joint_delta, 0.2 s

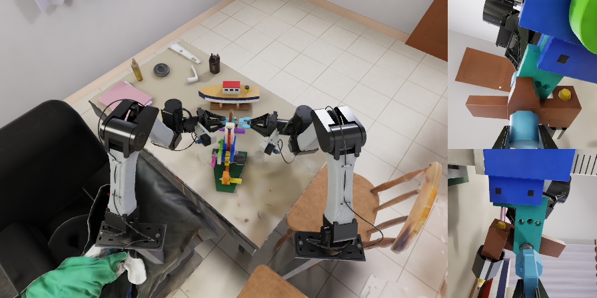R joints 12 132 56 78 -73 -92, 391 -61 102, 8 100 1, -7 0 100, 10. L joints -16 124 52 63 61 80, 395 39 102, 21 -97 -8, -31 1 -95, 24. Camera -189 0 857, 53 3 -85, 5 -100 -1

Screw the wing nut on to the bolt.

R496501498498495499490 L501501501505507498476
